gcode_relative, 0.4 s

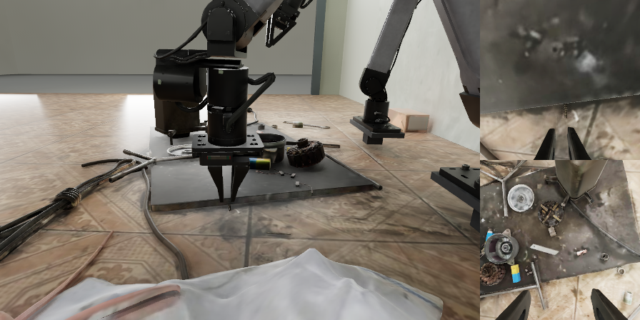R 295 -283 276, 45 9 -89, 11 -99 -4, 63. L 368 188 21, 3 -9 -100, -99 -17 -1, 14. Camera 316 645 218, 7 -95 -30, -100 -7 0

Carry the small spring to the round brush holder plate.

T1 G91 G1 X0.0 Y0.0 Z0.0 A0.0 B0.0 C0.0 S61.3
T2 G91 G1 X-0.2 Y-0.1 Z0.0 A0.0 B0.0 C0.0 S15.3
